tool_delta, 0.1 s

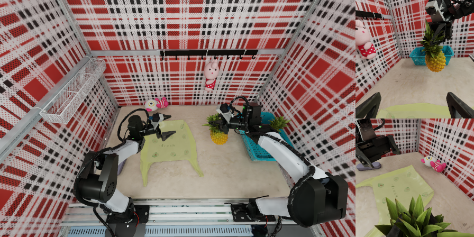R 171 521 424, -85 32 43, 43 -8 90, 28. L -38 549 422, 96 0 27, 27 15 -95, 95. Camera 795, -1 77 64, 100 1 0

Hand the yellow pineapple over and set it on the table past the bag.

R542479521517514482472 L510507521482502502500
